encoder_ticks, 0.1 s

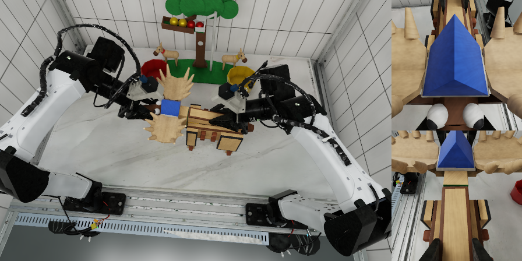R joints 24 66 64 -45 -51 -44, 205 -70 288, 6 89 -46, 100 -5 4, 31. L joints -19 77 79 -72 47 66, 215 96 282, -3 -77 -64, -100 7 -3, 41. Camera -147 -41 847, 48 3 -88, 7 -100 1
2326,2803,2777,1534,1463,1549,31,1830,2923,2950,1233,2586,2803,41

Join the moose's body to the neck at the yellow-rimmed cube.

2325,2803,2777,1534,1463,1549,0,1837,2960,2981,1183,2602,2789,0
